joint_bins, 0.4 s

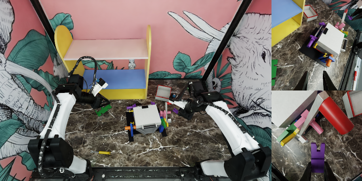R joints 11 78 76 -69 -10 -41, 279 -217 205, 26 23 -94, 80 -59 8, 19. L joints 3 86 86 -71 48 40, 317 194 268, 25 -73 -63, -75 -56 35, 25. Camera -112 36 878, 64 0 -77, -1 -100 0

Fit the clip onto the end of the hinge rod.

140 142 160 132 128 135 1 128 129 129 127 129 128 67
